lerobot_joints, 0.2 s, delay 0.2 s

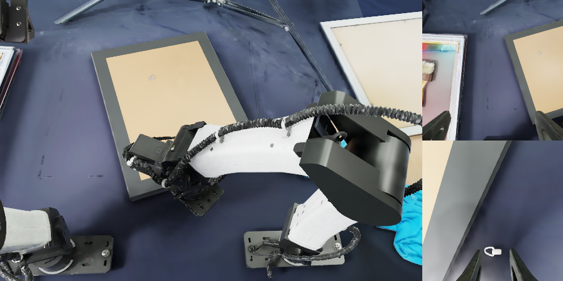R joints 65 91 46 -48 7 111, 112 -35 19, 9 -11 -99, -71 -71 2, 32. L joints 13 77 98 -83 6 11, 277 276 319, 49 0 -87, 1 -100 0, 94. Camera -122 1 721, 46 -9 -88, -4 -100 8
{"right_j1.pos": 65.3, "right_j2.pos": 91.2, "right_j3.pos": 45.6, "right_j4.pos": -48.2, "right_j5.pos": 7.0, "right_j6.pos": 110.6, "right_grip.pos": 34, "left_j1.pos": 13.2, "left_j2.pos": 76.8, "left_j3.pos": 98.4, "left_j4.pos": -83.1, "left_j5.pos": 6.3, "left_j6.pos": 11.2, "left_grip.pos": 100}

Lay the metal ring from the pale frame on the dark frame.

{"right_j1.pos": 65.3, "right_j2.pos": 91.8, "right_j3.pos": 45.2, "right_j4.pos": -46.1, "right_j5.pos": 6.9, "right_j6.pos": 110.1, "right_grip.pos": 35, "left_j1.pos": 13.2, "left_j2.pos": 76.8, "left_j3.pos": 98.4, "left_j4.pos": -83.1, "left_j5.pos": 6.3, "left_j6.pos": 11.2, "left_grip.pos": 100}
